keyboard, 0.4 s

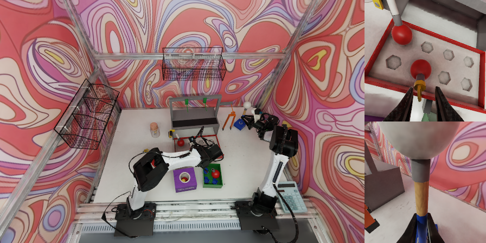R 429 790 701, -68 8 73, 73 2 68, 14. L 78 803 426, -10 76 64, 92 -18 35, 36. Camera 891, 0 77 64, 100 1 0

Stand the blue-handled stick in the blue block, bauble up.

R> f10 x14
